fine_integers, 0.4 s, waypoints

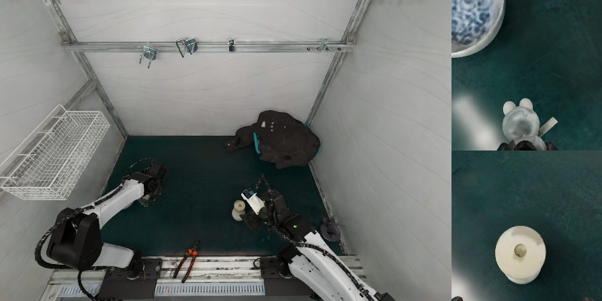R 187 -156 142, 52 48 -71, 69 -72 1, 80. L 275 291 92, 28 36 -89, 81 -59 2, 27. Camera -129 -54 883, 65 -1 -76, -1 -100 0
18695,-15608,14228,-24765,-9973,-10341,7951,27472,29142,9202,-25541,-13113,-6391,2714

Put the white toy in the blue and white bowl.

18601,-15581,14137,-24746,-10011,-10276,7944,27790,40366,12320,-23690,-13863,-7700,0
